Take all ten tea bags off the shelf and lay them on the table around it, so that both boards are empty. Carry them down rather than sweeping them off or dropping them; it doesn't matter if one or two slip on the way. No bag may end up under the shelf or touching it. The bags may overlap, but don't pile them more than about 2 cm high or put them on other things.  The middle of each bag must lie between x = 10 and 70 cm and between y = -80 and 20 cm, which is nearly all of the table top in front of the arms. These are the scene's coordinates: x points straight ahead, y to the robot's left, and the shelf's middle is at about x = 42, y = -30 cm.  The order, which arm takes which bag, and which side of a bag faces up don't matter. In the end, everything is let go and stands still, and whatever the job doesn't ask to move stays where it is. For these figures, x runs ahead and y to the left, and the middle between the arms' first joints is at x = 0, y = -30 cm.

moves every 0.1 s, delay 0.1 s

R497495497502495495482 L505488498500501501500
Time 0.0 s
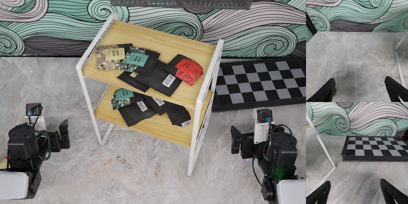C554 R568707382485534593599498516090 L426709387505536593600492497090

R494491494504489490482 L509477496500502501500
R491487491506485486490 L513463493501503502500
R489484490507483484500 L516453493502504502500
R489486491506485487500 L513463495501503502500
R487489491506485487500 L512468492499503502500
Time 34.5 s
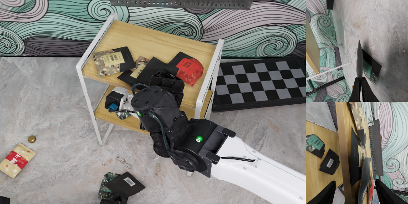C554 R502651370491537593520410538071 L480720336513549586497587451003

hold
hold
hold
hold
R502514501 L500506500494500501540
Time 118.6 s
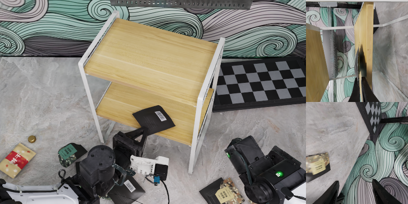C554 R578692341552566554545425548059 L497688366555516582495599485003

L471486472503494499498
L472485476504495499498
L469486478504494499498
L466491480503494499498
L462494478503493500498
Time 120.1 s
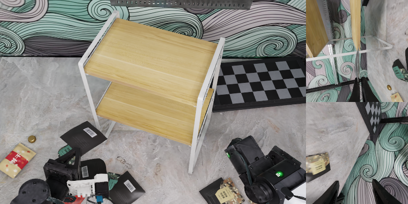C554 R578692341552566554545425548059 L454688353528520594496598481003

L484532518491502502498
L486529520492504501498
L488522523495505500498
L498505517501507499498
L499498520504508499498
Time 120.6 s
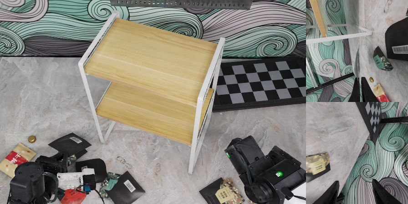C554 R578692341552566554545425548059 L443706359520541589494591459003

L497494524506509500498
L492499529505508501498
L495498525505508501498
L502496519507509501498
L504492518509509501498
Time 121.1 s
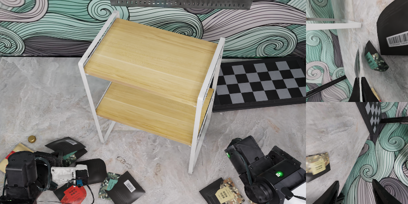C554 R578692341552566554545425548059 L437717365522551583494586449003

L503496516508508501498
L502496514507507502498
L503493513508507502498
L504493512507506502498
L503494511506506501498
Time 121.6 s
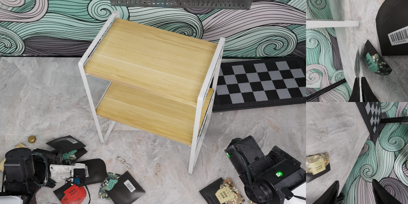C554 R578692341552566554545425548059 L436720368525552582492585449003

L502496510506505501498
L502498508505505501498
L503498507505505502498
L504497505504505502498
L504497504504504502498
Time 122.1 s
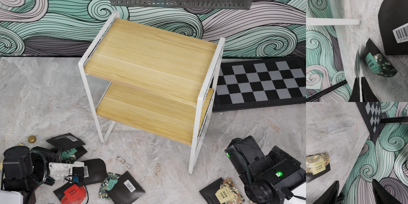C554 R578692341552566554545425548059 L435721370527550582491586450003

L504497503503504501498
L504497503503504501498
L504497503503504501498
L504497503503503501498
L503496502503502501498
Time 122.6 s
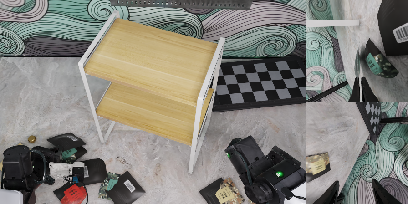C554 R578692341552566554545425548059 L435721371528550582489587451003

L502496502
L501496501
L500497501
hold
hold
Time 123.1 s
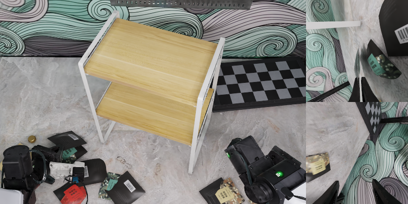C554 R578692341552566554545425548059 L436720371529548583488587453003

hold
hold
hold
L500507500494500501540
L500513500488500503540
L498512496482499505540
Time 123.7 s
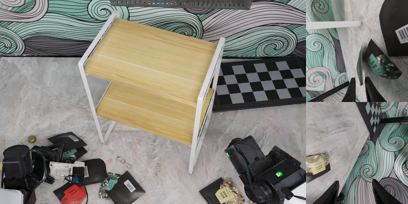C554 R578692341552566554545425548059 L436720372529549582487587452029

L496510489478499507519
L493509475480499506511
L490512463483499505500
L490510456486499504500
L491503456489499502500
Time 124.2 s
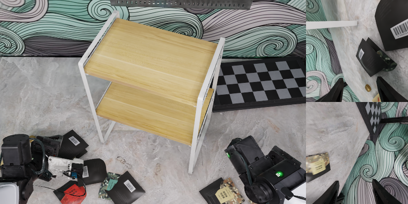C554 R578692341552566554545425548059 L435718369526561575483579441060

L493492457491499501500
L496487456493499500500
L499485460493499499500
L501485465492499498500
L501498475490499498500
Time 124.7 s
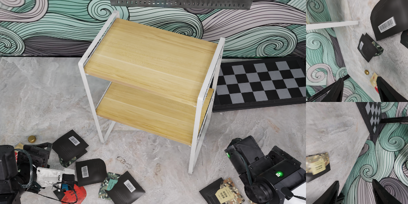C554 R578692341552566554545425548059 L432707358523559577482581444060

L501504484491499498500
L500508489492499498500
L500507492494499498500
L500504495495499499500
L500503496496499499500
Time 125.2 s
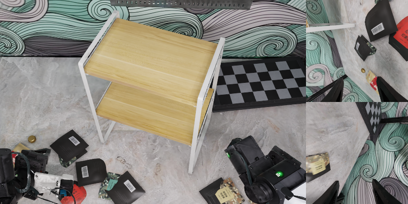C554 R578692341552566554545425548059 L432706353523563574482578440060

L500501498
hold
hold
hold
hold
